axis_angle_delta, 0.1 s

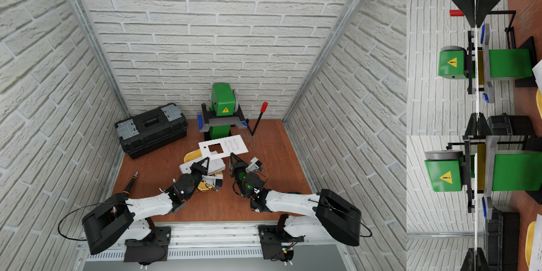R 301 -83 227, 97 23 -1, -1 1 -100, 2. L 277 38 228, 86 -51 -1, -1 1 -100, 2. Camera -105 83 900, 62 -3 -79, -2 -100 3

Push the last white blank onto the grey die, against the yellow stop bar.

right position: 0.1 0.1 0.2; rotation: 0.94 -0.29 -0.17 0.4; gripper: 0.0
left position: -0.1 -0.1 0.2; rotation: -0.31 -0.40 -0.86 0.8; gripper: 0.0
